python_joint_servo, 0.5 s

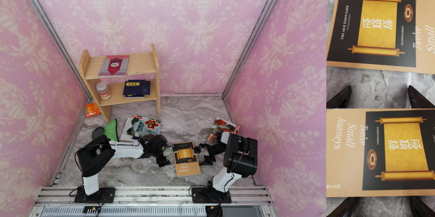R joints -18 97 43 -53 -34 -118, 201 -275 14, -6 60 -79, 100 9 -1, 76. L joints -57 110 59 -6 13 19, 207 -85 14, 10 -57 -82, -98 -18 0, 85. Camera -123 -57 885, 64 0 -77, 0 -100 0
right.servo_j([-0.315, 1.686, 0.754, -0.933, -0.597, -2.066])
right.gripper.move(0.076)
left.servo_j([-0.989, 1.911, 1.030, -0.110, 0.225, 0.338])
left.gripper.move(0.085)

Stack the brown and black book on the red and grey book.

right.servo_j([-0.300, 1.710, 0.729, -0.903, -0.563, -2.056])
left.servo_j([-0.994, 1.960, 1.035, -0.143, 0.208, 0.343])
left.gripper.move(0.086)
